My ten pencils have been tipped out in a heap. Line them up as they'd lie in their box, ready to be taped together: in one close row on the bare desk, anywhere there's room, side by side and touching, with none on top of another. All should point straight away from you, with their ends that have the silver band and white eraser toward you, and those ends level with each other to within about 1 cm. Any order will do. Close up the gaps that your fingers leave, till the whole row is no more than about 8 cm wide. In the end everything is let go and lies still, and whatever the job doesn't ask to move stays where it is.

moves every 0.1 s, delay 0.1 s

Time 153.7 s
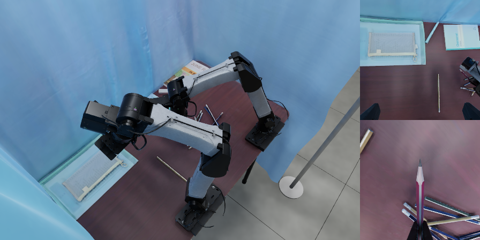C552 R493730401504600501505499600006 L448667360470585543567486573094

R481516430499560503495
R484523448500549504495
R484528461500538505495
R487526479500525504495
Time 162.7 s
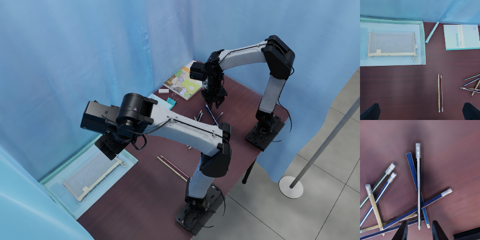C552 R532733440505599488596498529031 L448667360470585543567486573094

R500496497500500503500
R500495497500500503500
R500495497500500503500
R500495497500500503500
R500495497500500503500
R500495497500500503500
R500496497500500503500
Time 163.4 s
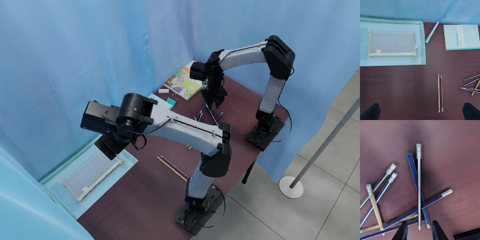C552 R532733440505599488596499529031 L448667360470585543567486573094

R500497498
R500499498
hold
hold
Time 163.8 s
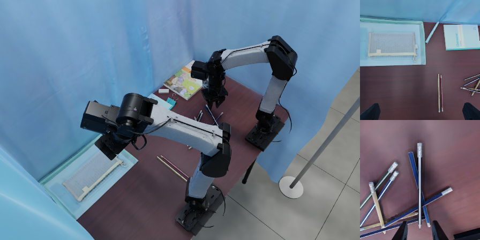C552 R532732440503599489596501529031 L448667360470585543567486573094

R500511499
R500521499
R500529499
R497532500
R494529501
